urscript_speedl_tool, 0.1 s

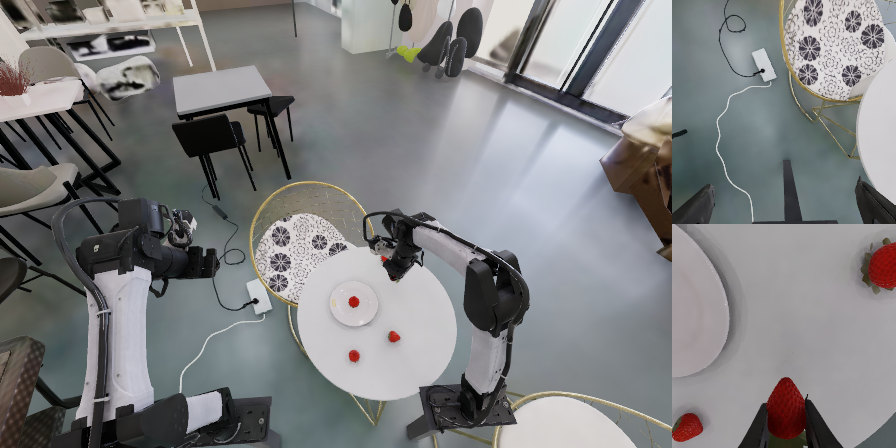R 181 751 465, -6 100 3, 68 2 73, 22. L -337 531 356, -1 88 48, 100 -1 5, 92. Camera 837, -1 74 68, 100 1 0

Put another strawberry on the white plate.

speedl(in_tool([0.151, -0.199, 0.039, -0.09, 0.09, 0.05]), a=5) # right
rq_move(196) # right
speedl(in_tool([0.000, 0.000, 0.000, 0.00, 0.00, 0.00]), a=5) # left
rq_move(0) # left
